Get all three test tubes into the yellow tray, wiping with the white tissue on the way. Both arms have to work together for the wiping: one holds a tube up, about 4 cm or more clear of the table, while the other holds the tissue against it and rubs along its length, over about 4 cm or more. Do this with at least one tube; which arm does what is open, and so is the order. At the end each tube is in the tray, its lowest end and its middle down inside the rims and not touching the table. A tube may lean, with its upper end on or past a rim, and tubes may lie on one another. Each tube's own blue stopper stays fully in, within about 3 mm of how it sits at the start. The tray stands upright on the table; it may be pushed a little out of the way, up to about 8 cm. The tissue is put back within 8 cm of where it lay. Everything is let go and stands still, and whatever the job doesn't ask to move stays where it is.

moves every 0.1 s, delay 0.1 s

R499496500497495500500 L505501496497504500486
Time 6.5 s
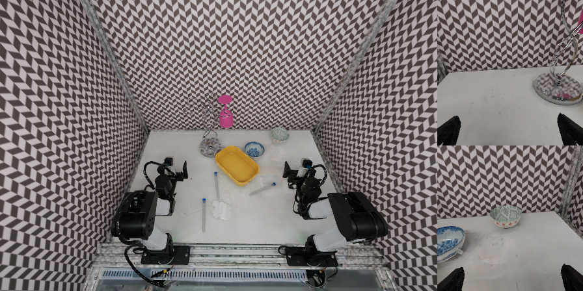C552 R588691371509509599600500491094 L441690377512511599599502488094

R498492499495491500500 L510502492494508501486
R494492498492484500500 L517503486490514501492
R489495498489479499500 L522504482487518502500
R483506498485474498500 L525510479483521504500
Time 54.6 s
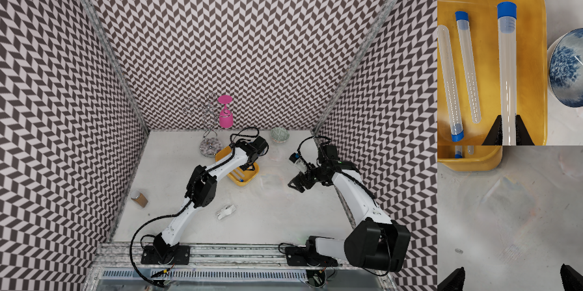C552 R580689345468589534575501567092 L529710384508588547575464555013

L501539509501496500490
L501540509501497500490
L500538508
L501527508
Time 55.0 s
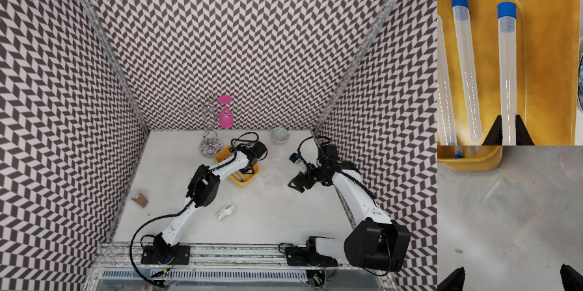C552 R580689345468589534575501567092 L529719384506589546574465557013

L502518509502498498490
L502512509502498498517
L501510508502498498517
L499511507501498499515
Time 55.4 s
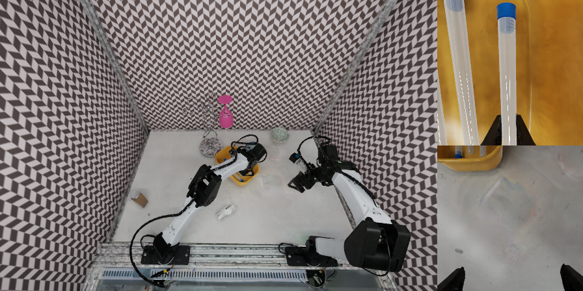C552 R580689345468589534575501567092 L530723385507588547574464557021

L498511505
L498509506
L498509506
L498495505
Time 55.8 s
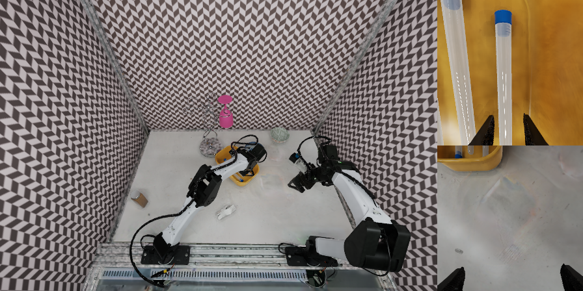C552 R580689345468589534575501567092 L530723385507588547573463557029

L498482505
L498463505501499499500
L499447506
L497441504502499498540
L496438502502499498540
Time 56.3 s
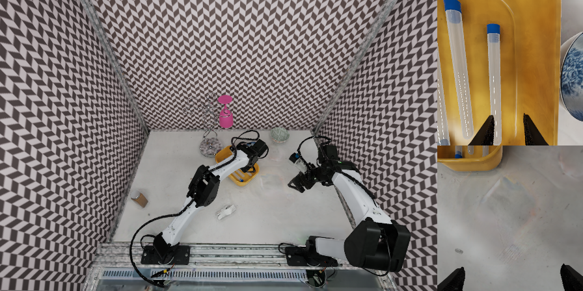C552 R580689345468589534575501567092 L531712386508587549573461557038

L493461499500499500540
L492483498499499502526
L491505497497499504516
L493509499497499503500
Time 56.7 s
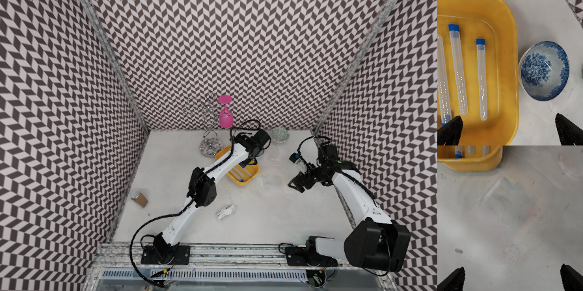C552 R580689345468589534575501567092 L531698386511585551571457556091

L496508501
L497507502
L498506503
L498506503
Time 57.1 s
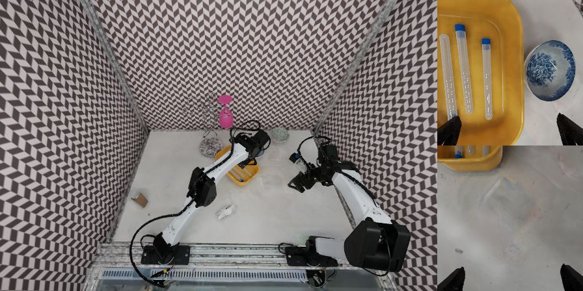C552 R580689345468589534575501567092 L530698386509586550572459556093

L498506503
L498506504
L498506504
L499506504
L499506504
L499506504
L499506504
L499506504
L499505504
L499505504
L499505504
L499505504
L499505504
L499505504
L499504504
L500503503
